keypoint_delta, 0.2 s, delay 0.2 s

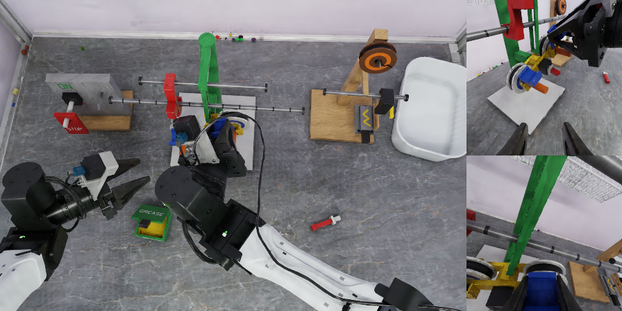R -24 603 265, 14 22 97, 92 -40 -4, 24. L -177 655 198, 83 22 51, 52 -1 -85, 36. Camera 817, 0 94 33, 100 0 0

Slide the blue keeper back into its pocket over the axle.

R501491503502487503491496502 L500500500502500496498500504
